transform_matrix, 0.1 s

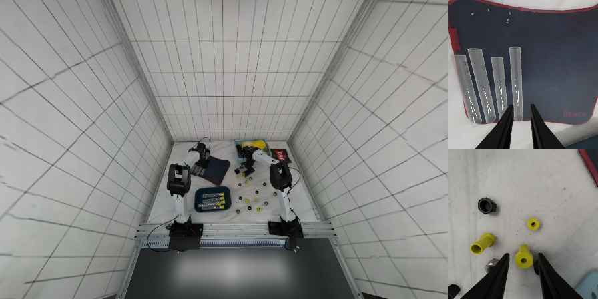R 377 -89 27, -14 22 -97, 87 49 -1, 44. L 428 226 59, 21 -10 -97, -38 -92 2, 24. Camera -126 69 923, 64 0 -76, -1 -100 0
right matrix: -0.466 0.874 -0.137 0.377 0.847 0.486 0.217 -0.089 0.256 -0.015 -0.966 0.027; gripper: 0.044
left matrix: 0.901 -0.380 0.211 0.428 -0.365 -0.925 -0.104 0.226 0.235 0.017 -0.972 0.059; gripper: 0.024

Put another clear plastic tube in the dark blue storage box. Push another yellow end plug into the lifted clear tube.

right matrix: -0.465 0.874 -0.137 0.377 0.847 0.485 0.216 -0.089 0.255 -0.016 -0.967 0.027; gripper: 0.043
left matrix: 0.902 -0.348 0.257 0.443 -0.337 -0.937 -0.089 0.230 0.272 -0.006 -0.962 0.063
